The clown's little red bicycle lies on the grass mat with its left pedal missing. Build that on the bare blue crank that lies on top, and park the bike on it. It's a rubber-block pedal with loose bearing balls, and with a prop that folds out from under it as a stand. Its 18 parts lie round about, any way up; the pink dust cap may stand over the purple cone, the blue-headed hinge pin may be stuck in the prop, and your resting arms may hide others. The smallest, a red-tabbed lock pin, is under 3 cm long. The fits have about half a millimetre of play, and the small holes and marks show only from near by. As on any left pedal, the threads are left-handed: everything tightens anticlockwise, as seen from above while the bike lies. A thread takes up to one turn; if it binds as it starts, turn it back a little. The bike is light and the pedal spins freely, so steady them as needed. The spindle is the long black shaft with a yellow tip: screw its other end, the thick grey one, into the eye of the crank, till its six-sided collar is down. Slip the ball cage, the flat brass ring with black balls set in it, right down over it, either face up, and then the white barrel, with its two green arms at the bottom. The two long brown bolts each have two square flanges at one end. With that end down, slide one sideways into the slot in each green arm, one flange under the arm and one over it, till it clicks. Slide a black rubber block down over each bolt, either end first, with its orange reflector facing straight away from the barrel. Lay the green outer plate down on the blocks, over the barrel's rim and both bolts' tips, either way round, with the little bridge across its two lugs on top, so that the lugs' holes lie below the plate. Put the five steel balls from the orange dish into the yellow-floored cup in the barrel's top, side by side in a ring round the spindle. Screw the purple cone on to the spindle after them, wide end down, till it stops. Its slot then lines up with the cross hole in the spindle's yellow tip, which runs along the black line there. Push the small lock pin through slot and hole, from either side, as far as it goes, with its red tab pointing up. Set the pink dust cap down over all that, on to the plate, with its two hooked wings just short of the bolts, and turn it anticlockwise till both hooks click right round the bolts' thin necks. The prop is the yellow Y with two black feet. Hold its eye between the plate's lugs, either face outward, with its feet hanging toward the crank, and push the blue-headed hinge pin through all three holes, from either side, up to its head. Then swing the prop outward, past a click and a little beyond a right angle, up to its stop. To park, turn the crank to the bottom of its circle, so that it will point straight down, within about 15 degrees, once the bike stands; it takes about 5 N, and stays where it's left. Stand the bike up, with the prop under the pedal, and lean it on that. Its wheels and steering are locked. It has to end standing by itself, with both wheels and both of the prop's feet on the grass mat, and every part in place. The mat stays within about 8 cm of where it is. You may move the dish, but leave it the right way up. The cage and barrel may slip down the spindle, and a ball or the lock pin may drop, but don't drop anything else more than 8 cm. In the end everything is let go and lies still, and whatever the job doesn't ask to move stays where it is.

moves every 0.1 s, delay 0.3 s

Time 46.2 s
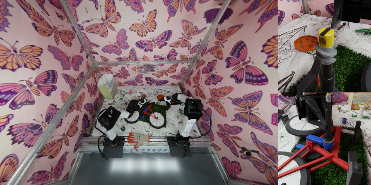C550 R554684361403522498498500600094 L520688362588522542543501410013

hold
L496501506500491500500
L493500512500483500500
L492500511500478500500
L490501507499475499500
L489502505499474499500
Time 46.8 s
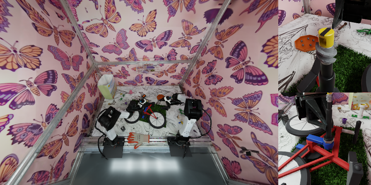C550 R554684361403522498498500600094 L520688362588522543544501410013

L488502504499474499500
L488502504499474499500
L487503503499474499500
L486503502499474499500
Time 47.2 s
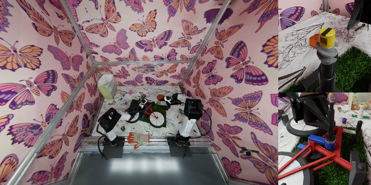C550 R554684361403522498498500600094 L520688363575523562563502422013

L486504501499474499500
L486504501498474499500
L488505500498474500500
L490505500498475500500
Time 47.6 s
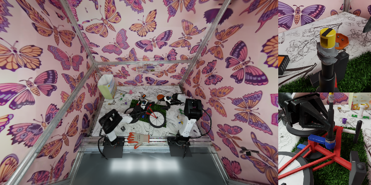C550 R554684361403522498498500600094 L520688363559523577579502439013

L492506500498475500500
L493506500498476500500
L493506499499476500500
L493507498499477500500
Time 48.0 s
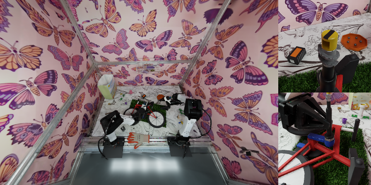C550 R554684361403522498498500600094 L518688362541524588590502457013

L493507497499477500500
L493508497499477500500
L493508496498477501500
L492509495499477502500
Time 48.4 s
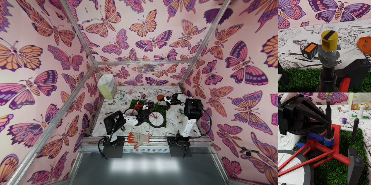C550 R554684361403522498498500600094 L517688362519525595598503479013

L491510493499477502500
L494508494499480501500
L497506495500483501500
L497505495500486502500
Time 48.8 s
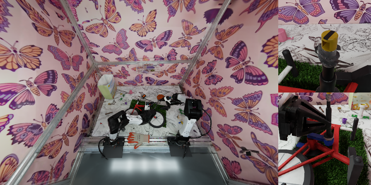C550 R554684361403522498498500600094 L517688362495526596600503505013

L498504495500488501500
L500503496500490501500
L502502497500492500500
L504501497501492500500
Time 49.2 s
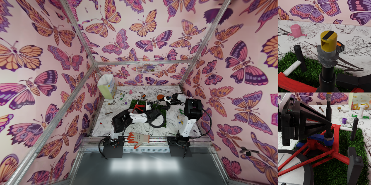C550 R554684361403522498498500600094 L516688362478526594597503522013

L505500497501493499500
L505500497501493499500
L504500497502493499500
L503500496502495499500
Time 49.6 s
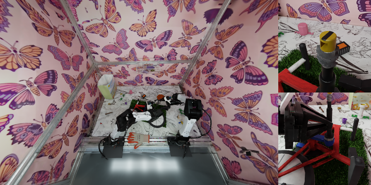C550 R554684361403522498498500600094 L517688362469526591595503531013

L501500496502498500500
L500500495
L501500496
L501500496
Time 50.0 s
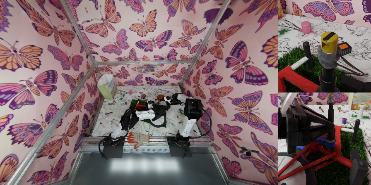C550 R554684361403522498498500600094 L519688363464527589593501537013

L501500496
L501501496
L501501497
L501502498
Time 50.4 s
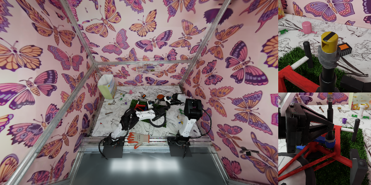C550 R554684361403522498498500600094 L518688362463526589593501538013

L501502499
L501502499
L500502499
L500502499
